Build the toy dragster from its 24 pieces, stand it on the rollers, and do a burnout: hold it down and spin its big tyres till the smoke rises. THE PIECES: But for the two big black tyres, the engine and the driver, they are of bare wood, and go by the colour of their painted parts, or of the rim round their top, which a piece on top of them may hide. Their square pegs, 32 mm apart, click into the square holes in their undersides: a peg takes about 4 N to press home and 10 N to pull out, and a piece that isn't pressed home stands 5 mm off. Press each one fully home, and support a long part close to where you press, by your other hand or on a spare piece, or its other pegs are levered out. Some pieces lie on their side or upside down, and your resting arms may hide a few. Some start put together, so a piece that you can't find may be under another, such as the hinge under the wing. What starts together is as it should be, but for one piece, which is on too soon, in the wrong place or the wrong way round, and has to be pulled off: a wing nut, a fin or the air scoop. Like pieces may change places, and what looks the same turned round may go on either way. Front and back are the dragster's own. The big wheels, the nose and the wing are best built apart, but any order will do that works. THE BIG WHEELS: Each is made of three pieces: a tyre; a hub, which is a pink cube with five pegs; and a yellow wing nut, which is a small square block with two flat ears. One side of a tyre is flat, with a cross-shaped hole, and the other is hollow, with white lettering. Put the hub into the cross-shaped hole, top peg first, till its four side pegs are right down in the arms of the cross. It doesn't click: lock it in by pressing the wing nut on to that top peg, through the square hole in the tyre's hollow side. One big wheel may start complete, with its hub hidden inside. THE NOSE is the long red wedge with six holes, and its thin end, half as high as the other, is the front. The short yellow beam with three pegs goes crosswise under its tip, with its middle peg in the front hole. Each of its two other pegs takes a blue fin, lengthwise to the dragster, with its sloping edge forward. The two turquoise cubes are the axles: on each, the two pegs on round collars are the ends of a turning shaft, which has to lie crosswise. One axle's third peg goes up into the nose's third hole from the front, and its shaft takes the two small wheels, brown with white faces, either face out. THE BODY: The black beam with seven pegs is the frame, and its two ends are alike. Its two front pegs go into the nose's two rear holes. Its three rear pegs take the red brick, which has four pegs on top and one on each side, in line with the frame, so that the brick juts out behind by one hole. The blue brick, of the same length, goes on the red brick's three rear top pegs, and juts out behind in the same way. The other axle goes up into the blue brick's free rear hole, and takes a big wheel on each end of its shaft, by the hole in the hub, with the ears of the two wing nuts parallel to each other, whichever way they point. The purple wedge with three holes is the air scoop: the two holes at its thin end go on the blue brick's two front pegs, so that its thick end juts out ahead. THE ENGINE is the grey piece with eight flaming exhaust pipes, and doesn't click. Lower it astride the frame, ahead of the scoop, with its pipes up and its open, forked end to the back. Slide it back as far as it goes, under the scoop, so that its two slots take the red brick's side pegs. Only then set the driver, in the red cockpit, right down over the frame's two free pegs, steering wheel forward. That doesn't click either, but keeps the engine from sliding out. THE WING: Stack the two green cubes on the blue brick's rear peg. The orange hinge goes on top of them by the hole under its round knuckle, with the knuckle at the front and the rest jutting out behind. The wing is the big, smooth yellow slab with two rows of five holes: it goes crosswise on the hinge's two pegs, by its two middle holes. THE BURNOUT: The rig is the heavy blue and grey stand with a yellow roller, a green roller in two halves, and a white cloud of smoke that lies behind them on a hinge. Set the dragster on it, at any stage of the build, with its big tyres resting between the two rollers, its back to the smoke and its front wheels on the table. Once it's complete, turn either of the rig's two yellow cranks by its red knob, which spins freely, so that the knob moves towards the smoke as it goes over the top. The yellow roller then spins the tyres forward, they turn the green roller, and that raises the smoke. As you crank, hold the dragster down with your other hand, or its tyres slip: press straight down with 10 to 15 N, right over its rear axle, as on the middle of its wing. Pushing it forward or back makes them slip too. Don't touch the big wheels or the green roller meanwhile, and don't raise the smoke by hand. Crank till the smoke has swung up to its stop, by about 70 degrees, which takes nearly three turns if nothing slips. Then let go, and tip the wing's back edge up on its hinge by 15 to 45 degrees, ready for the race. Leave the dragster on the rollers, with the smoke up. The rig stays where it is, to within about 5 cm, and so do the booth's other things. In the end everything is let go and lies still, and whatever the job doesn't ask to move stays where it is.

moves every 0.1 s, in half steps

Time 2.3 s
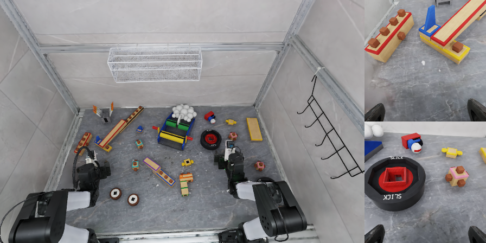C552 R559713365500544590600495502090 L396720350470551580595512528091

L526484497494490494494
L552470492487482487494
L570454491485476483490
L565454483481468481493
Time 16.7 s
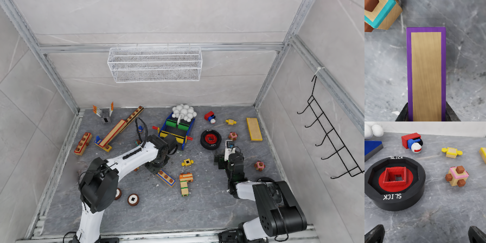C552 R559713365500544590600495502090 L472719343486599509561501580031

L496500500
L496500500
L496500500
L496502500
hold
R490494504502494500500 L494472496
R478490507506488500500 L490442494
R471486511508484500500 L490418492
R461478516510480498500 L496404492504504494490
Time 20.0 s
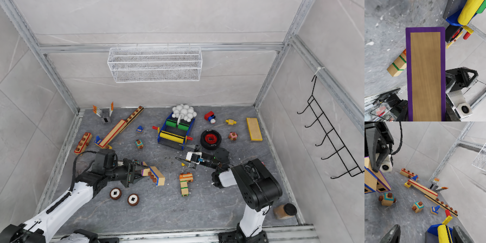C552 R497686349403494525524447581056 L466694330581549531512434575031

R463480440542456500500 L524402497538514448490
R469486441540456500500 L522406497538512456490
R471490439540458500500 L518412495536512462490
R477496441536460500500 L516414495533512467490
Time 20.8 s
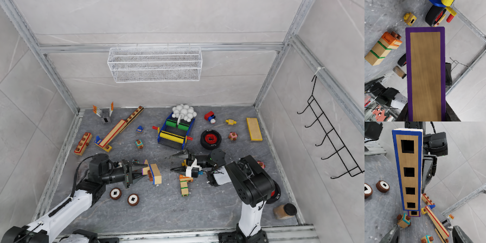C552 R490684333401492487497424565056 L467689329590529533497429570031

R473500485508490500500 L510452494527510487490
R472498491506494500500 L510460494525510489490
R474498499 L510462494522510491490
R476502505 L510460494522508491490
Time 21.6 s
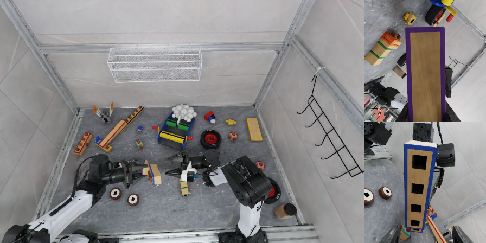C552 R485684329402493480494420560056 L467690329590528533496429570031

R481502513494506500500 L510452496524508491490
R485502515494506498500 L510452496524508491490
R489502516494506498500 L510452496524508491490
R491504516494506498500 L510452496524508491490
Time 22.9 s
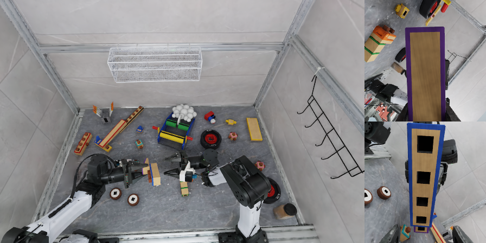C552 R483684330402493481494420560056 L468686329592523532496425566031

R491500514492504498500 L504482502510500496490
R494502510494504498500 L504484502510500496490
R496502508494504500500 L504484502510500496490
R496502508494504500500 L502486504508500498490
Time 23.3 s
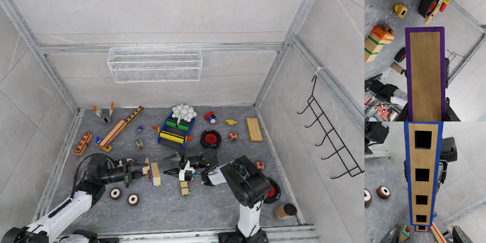C552 R483684330402493482495421561056 L468685329592523532496424565031

R496500506 L502486504508500498490
R496502506 L502488502506500498490
R496502506 L502486502506500498490
R496502506 L502488502506500498490
R496502506 L502486502508500498490
R496502506 L502486502508500498490
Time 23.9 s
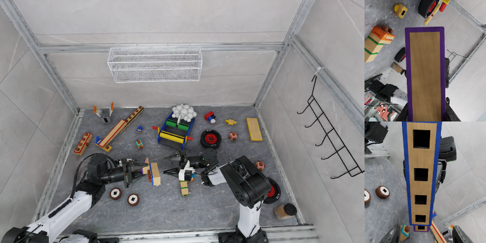C552 R483684331402492482495421561056 L468685329592523532496424565031

R496502504 L502486502506500498490
R498502504 L502488502506500498490
R498502504 L502486502508500498490
R500502504 L502486502506500498490
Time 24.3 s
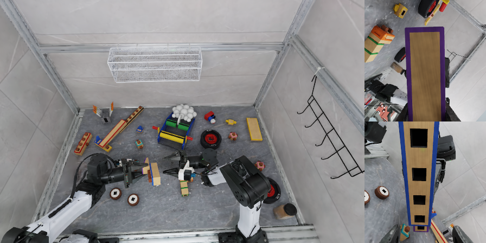C552 R483684331402492483495422562056 L468685329592523532496424565031

L502486502506500498490
R500504502 L502486502506500498490
R500504502 L502488502506500498490
L502486502508500498490
L502488502506500498490
L502488502506500498490
L502488504506500498490
L502488504506500498490
L502488504506500498490
L502488504506500498490
L502488504506500498490
L502488504506500498490
L500490504506500498490
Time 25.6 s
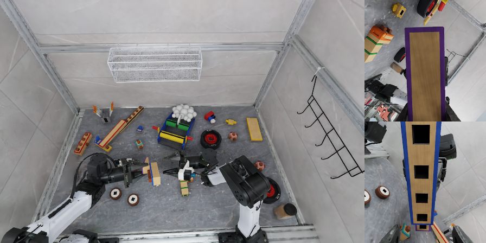C552 R483684331402492483495422563056 L468685329592522532496423564031

L500492502
L500494502
L502496500
hold
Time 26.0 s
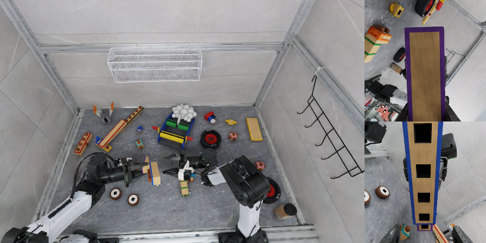C552 R483684331402492483495422563056 L468684329592521533496422563031

hold
R492502500500498500500
R484502499500496502500
R484504499
R482502495500496504500
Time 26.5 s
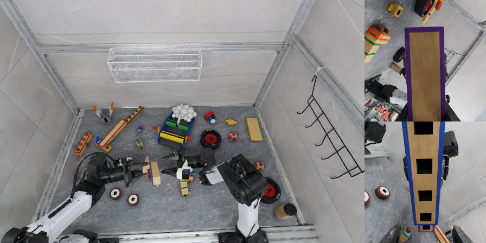C552 R481685332402492482494423564056 L468684329592521533495422563031

R484498493502496506500
R488494493504498506500
R490494494504498504500
R490494496504498504500
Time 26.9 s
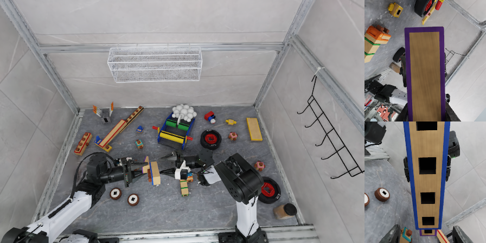C552 R479686331402491481495423564056 L468684329592521533495422563031

R488494495504498504500
R490496496504498504500
R494496494504498504500
R496496496504498504500
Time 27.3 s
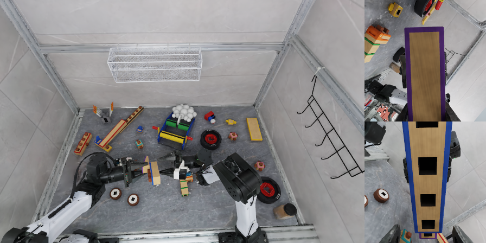C552 R478686331402491480495423564056 L468684329592521533495422563031

R498496496
R498496496
R498496494
R498496494
R498496494
R498496494
R498496494
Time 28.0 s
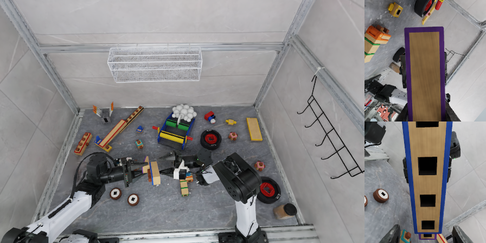C552 R477685331402490480495423563056 L468684329592521533495422563031

R500496496
hold
hold
hold
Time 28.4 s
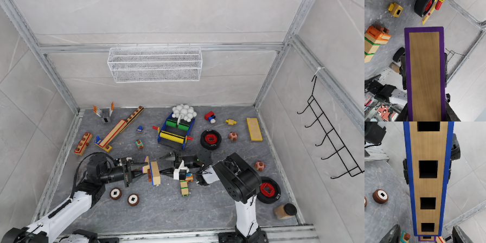C552 R477685331403490480495422563056 L468684329592521533495422563031

R490498498
R480496495
R480498495
R480498497
R482500501
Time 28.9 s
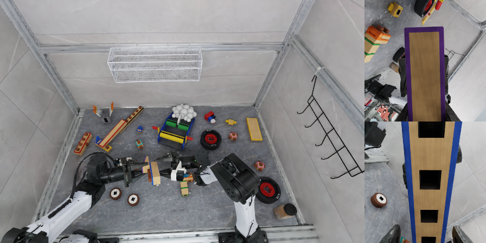C552 R474684329403489478495422562056 L468684329592521533495422563031

R482502503
R482504503
R482506503
R484506501
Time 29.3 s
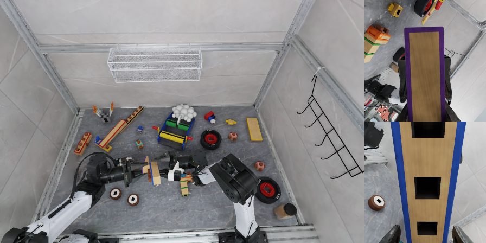C552 R472684329403489478495422563056 L468684329592521533495422563031

R486506501
R492506504
R494504506
R496504506
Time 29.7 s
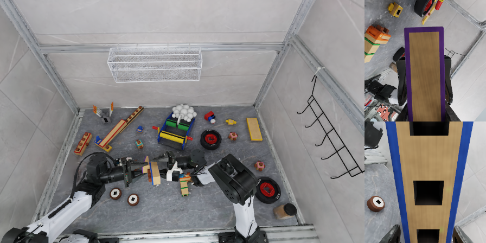C552 R470684329403489479495422563056 L468684329592521533495422563031

R498504504
R498506502
R498506502
R498504502
R498506502
R498506502
R498504502
R498506502
R498506502
R498506502
R498504502502502496460
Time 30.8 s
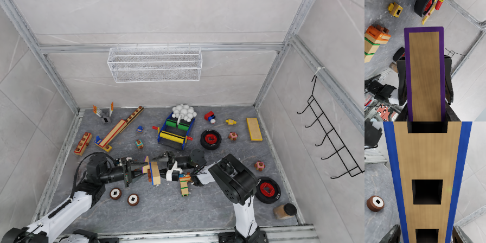C552 R470684329403489479495422563046 L468684329592521533495422563031

R498504502502502496460
R500502502500502498463
R500502500500500498470
R500502500500500498470
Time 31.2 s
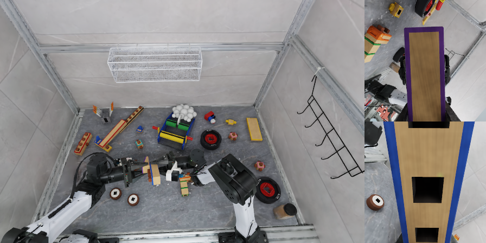C552 R470684329403489480496422562031 L468684329592521533495422563031

R500502500500500498470
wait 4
R510506510498504496490 L490500510500494500490
R519512521496508496490 L481502517500488502490
R528516535494512494490 L471504527500480504490
R536520546492518494490 L460506538502474506490
R536522540492514494490 L462508534500476506490
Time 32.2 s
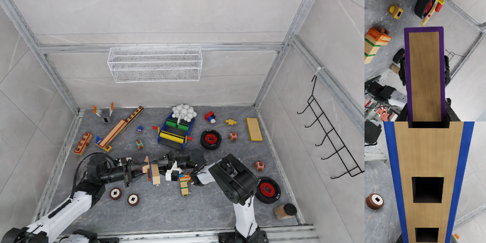C552 R470684330402490480496422562031 L468684330592522534495422563031

R535524532490510492490 L467510529500478506490
R535522528492508492490 L469506523500482504490
R535522522494506494490 L473506519500484502490
R535518524494506494490 L473502519500486502490
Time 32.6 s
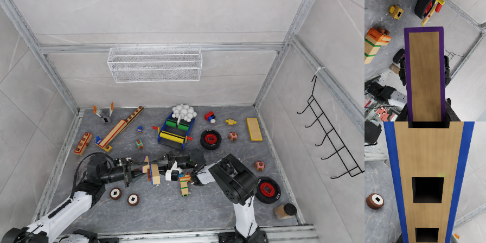C552 R470684330402490480495422563031 L468684330592522534495422563031

R535516526496508496490 L473500519500486502490
R535516532496510496490 L471500525502482502490
R536514536496514496490 L469500529502480504490
R533512528496510498490 L471500521502486502490
R529510519496506498490 L473498513502490502490
R527508515498504498490 L476496509502492500490
R526508509 L478496503500496500490
R520506501498500498490 L486498497500500500490
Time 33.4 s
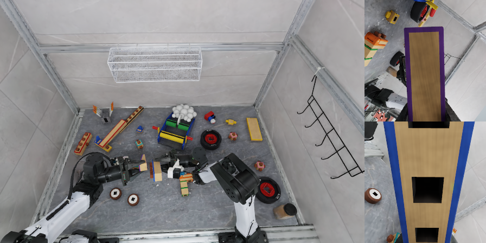C552 R473685333402490484497423563031 L465683331590520537493421561031

R507502478500492500490 L503504484498508500490
R501494472502490502490 L505508480496512500490
R501494474502490502490 L505510482494510502490
R505494478502492502490 L503510486494508502490
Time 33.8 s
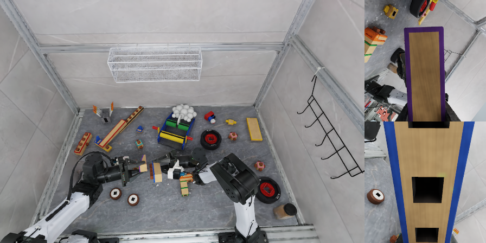C552 R472685332402491482496423563031 L465682330592519534494421560031

R507494482502494502490 L500512490494504502490
R507494484 L500512492494504502490
R507494486 L500512494494502502490
R507494486 L500512494494502502490
R507494486 L500512494494502502490
R507494486 L500512494494502502490
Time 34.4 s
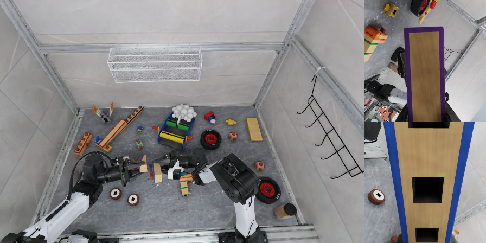C552 R472685332402491482495423563031 L465682329592519534494421560031

R507494486 L500512494494502502490
R507494486 L500512494494502502490
R504494490 L500512494494502502490
R502494494 L500512494494502502490
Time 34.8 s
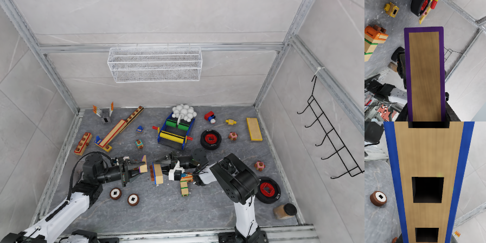C552 R473685330402491480495423563031 L465682329592519533495421561031

R502494496 L498512494494502502490
R502494496 L498510496
R502494498 L498506498
R502496498 L498504500
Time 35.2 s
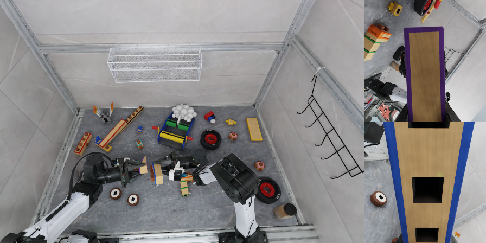C552 R473685330403490480495422563031 L465683328593520532495422562031

R502496498
R502494498
R502496498
R502496498
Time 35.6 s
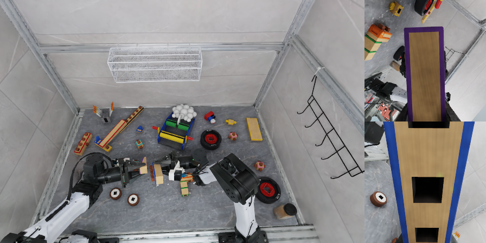C552 R473685330403490480495422563031 L465683328593520532496422562031

R500496498
R502496498
R502496498
R502496498
R523492519502508502490 L484500497500500502490
R546486538504516502490 L470500495502500504490
R550484542504518502490 L466500490
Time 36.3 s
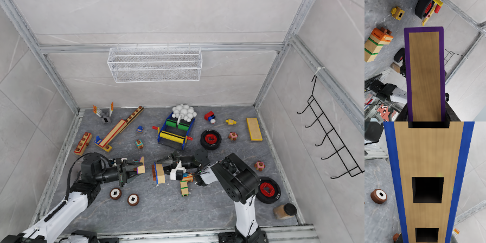C552 R476686333402491483496423564031 L462683329592522534495422563031

R558478555506520504490 L477500483504506508490
R558474557508520504490 L483504475504512510490
R554478554506520504490 L487506475504512510490
R555480561504522502490 L495518474501512514490
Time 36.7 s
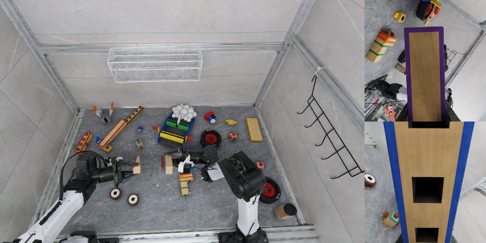C552 R485685342401490494504422562031 L458683328591525532501420560031

R553482564504522502490 L503528472499512518490
R542482554504518502490 L507526478499512518490
R538488554502516502490 L507532482501510522490
R536490556502516502490 L507544484499510526490
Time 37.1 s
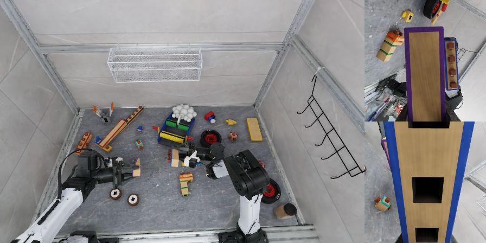C552 R492685350401490504510422561031 L459685325591531527510419558031

R518494541500512500490 L509552474502514536490
R505500524498506500490 L510556466506520542490
R493504512 L510556460510524548490
R493502512 L506558456512526551490
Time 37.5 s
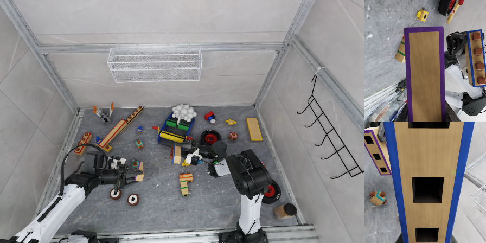C552 R494684352401490506512422561031 L462689321587545520530419551031

R495502512 L502562456512526553490
R497502514 L500562456512526553490
R497502514 L498560460512526555490
R497502514 L496558462514526555490
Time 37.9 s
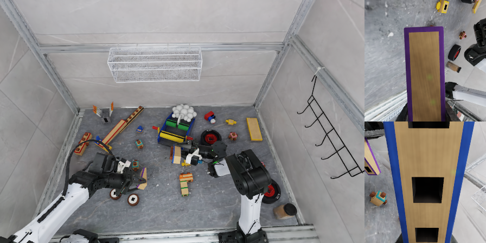C552 R494684352401490506512422561031 L464695315577562511555425537031

R497502514 L494558466514524555490
R497502514 L489558467516524555490
R497502512 L489556469516524555490
R498504510 L487554473518522555490
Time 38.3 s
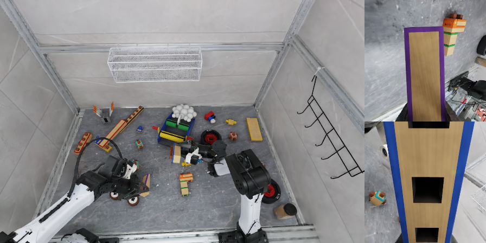C552 R494684353401490506512422561031 L466701309563577506575437520031

R500504508 L487552475517522557490
R500502506 L485550477519520557490
R500500506 L485548479519520557490
R500500506 L483546483522518555490
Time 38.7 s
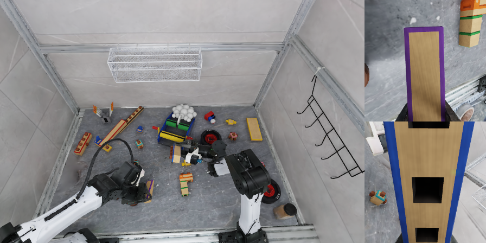C552 R494684353401490507512422562031 L468706304545589505589455502031

R500500506 L481546485522516555490
R500500506 L481544487522514555490
R500500506 L481540487522512555490
R500500506 L482538489524508555490
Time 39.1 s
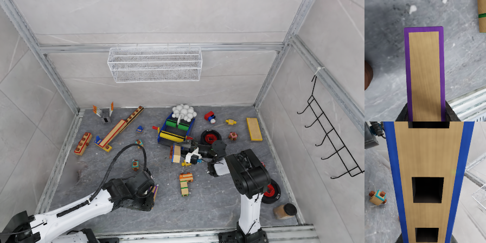C552 R494684353401490507512422562031 L470712299526596509596476485031

R500500504 L482534491522506549490
L482530495522506545490
L484524499520504535490
L488520499517502527490
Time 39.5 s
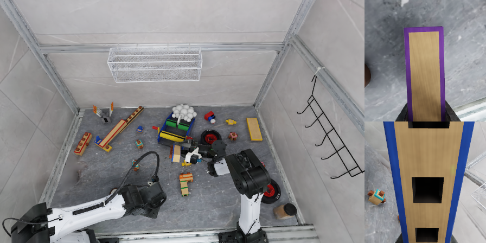C552 R494684354401490508513422562031 L472716296512598514597492476031

L490526502515500521490
L492532504513498517490
L492536508511496513490
L488538507510494508490
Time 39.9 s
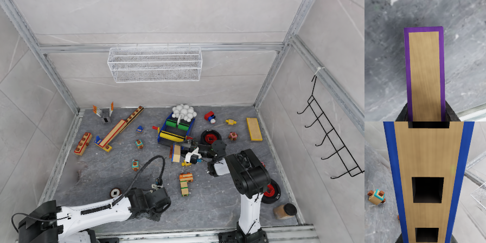C552 R494684354401490508513422562031 L474718295509598517596496473031

L482534505508494510490
L478534505506494510490
L478532505505494512490
L474532503505494512490
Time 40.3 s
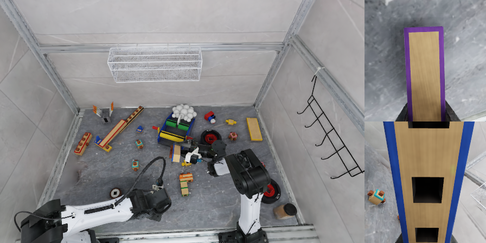C552 R494684354401490508513422562031 L475721296510598517596495473031

L474532501505494512490
L472532503505494512490
L474532503505494512490
L474530503505496512490
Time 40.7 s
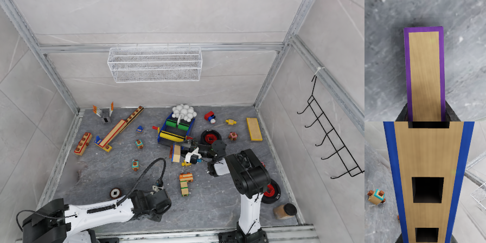C552 R494684354401490508513422561031 L475723296511598518596494473031

L474526503505496512490
L472522503505494512490
L472520501505496514490
L470520501505496514490
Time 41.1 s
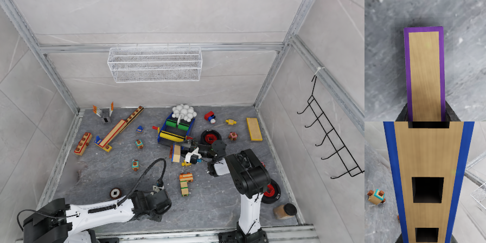C552 R494684354401490508513422561031 L476724296511598518596494474031

L470520501505494514490
L470518501505494514490
L470518501505494514490
L470518501505496514490
L470518501505496514490
L470518501505496514490
L470518501505496514490
L470518501505496514490
L474516501503496512490
L480510501504496510490
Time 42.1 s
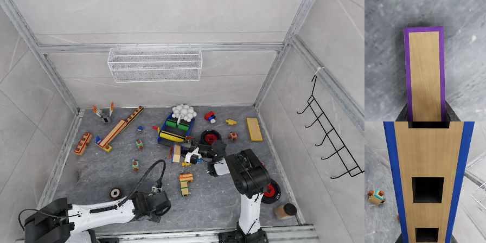C552 R494684354401490508513422561031 L473726296507598519597498474031

L488504501502496506490
L490502500
L490502500
L492502498
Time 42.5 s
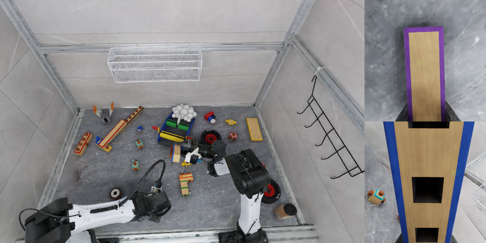C552 R494684354401490508513422561031 L473726296506598520597499475031

L492502498
L492502498
L492502498
L492502498
L492502498
L494502500
L496500500
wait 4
R496500498492498500490 L498500500500500500515
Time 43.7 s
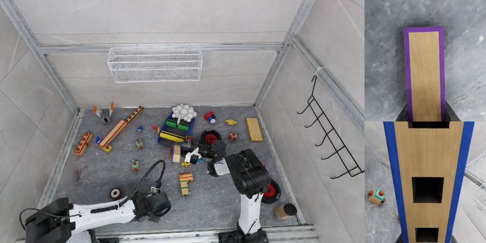C552 R494684354401490508513422561031 L472726296505598520597500476031

R494498498482496501490 L498500500500500500515
R490498496474496501490 L500500500500500500513
R490494496470496503490
R490492498462496504490 L492472494
